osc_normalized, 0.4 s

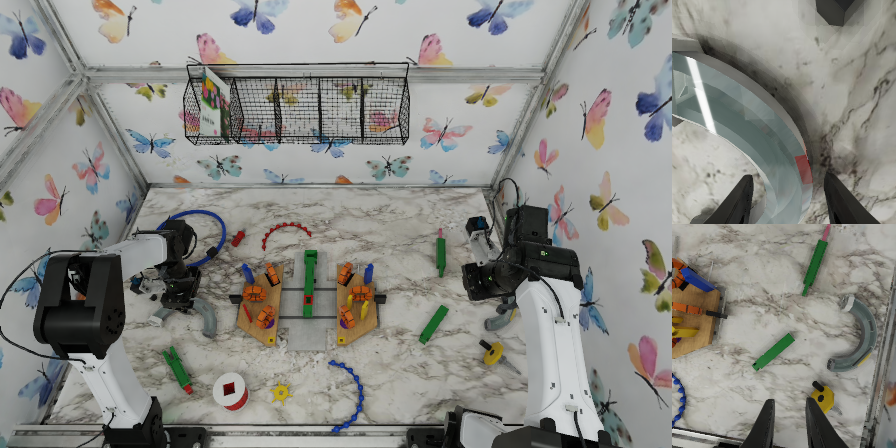R 255 -334 233, 42 8 -90, 18 -98 0, 25. L 320 314 23, -2 4 -100, 100 0 -2, 53. Camera -122 -60 883, 63 0 -78, 0 -100 0

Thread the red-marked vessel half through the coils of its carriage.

[0.000, 0.000, 0.000, 0.000, 0.000, 0.000, 0.45, 0.000, 0.000, 0.000, 0.000, 0.000, 0.000, -0.13]
